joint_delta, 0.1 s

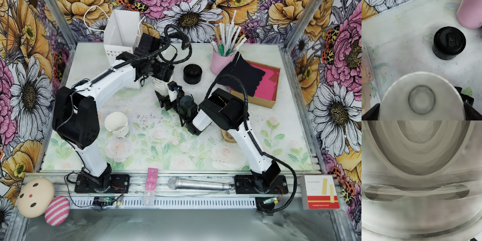R joints 45 141 62 77 8 0, 421 84 49, 80 60 -3, 60 -80 0, 73. L joints -27 100 83 -32 0 0, 425 88 182, 58 -29 -76, -46 -89 -1, 88. Camera -183 24 889, 46 -2 -89, 0 -100 2

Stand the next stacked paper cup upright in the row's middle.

R500500500500500500497 L500499521479500500498
